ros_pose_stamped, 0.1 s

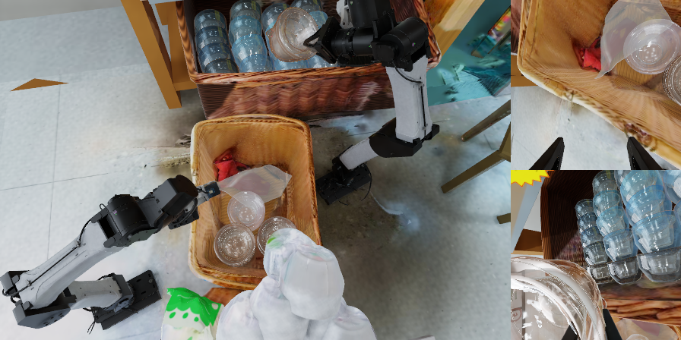R 233 -336 473, 74 27 -61, -39 -56 -73, 19. L 92 89 300, 37 -42 -83, -90 7 -44, 61. Camera -210 61 1079, 33 -18 -92, -48 -88 0
right_pose: {position: {x: 0.2332, y: -0.3359, z: 0.4730}, orientation: {x: -0.825, y: 0.355, z: -0.319, w: 0.303}}
right_gripper: {position: 0.0188}
left_pose: {position: {x: 0.0923, y: 0.0889, z: 0.2997}, orientation: {x: -0.616, y: 0.731, z: -0.295, w: 0.008}}
left_gripper: {position: 0.0610}

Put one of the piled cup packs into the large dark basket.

right_pose: {position: {x: 0.2516, y: -0.3723, z: 0.4556}, orientation: {x: -0.801, y: 0.434, z: -0.320, w: 0.260}}
right_gripper: {position: 0.0000}
left_pose: {position: {x: 0.0757, y: 0.0532, z: 0.2859}, orientation: {x: -0.535, y: 0.783, z: -0.316, w: 0.038}}
left_gripper: {position: 0.0609}
